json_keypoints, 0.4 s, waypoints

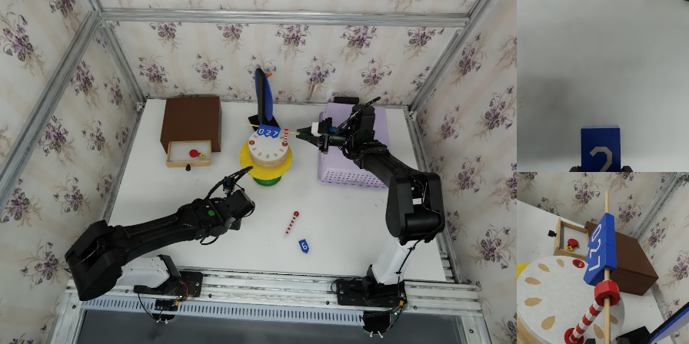R 423 -79 224, 18 97 -14, 89 -10 45, 11. L 212 140 80, 52 1 -86, -8 -99 -6, 21. Camera -140 16 950, 50 3 -86, 5 -100 -1
{"right": {"points": [401.6, -195.7, 240.3, 409.1, -77.1, 217.1, 436.8, -80.3, 231.0]}, "left": {"points": [149.9, 139.1, 183.3, 210.0, 119.4, 79.3, 213.4, 160.3, 81.6]}}

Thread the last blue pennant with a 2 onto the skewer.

{"right": {"points": [402.7, -196.0, 240.3, 414.1, -77.8, 220.0, 431.9, -79.7, 228.9]}, "left": {"points": [213.1, 131.1, 276.5, 295.8, 128.4, 188.0, 297.9, 161.2, 195.4]}}
